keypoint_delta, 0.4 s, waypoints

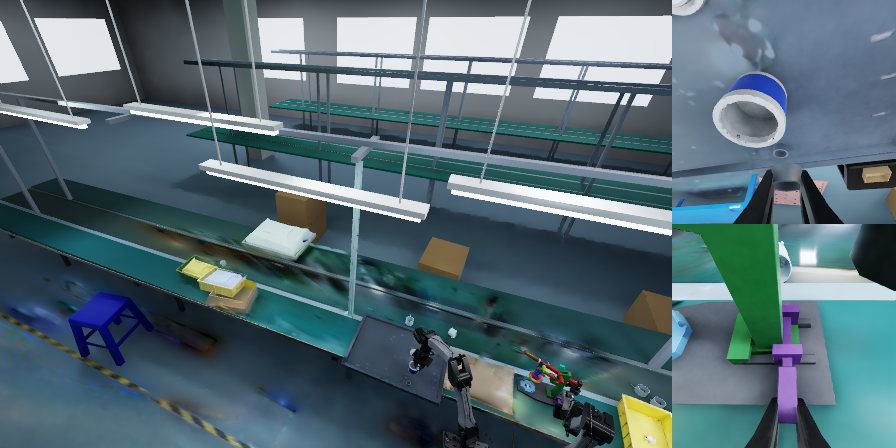R 1193 1724 883, 31 58 76, 92 1 -38, 14. L 469 1654 1063, -16 98 -11, 75 5 -66, 20. Camera 1754, 0 54 84, 100 0 0

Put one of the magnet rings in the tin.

R502500506507500498495500503 L497492528474495496495497496
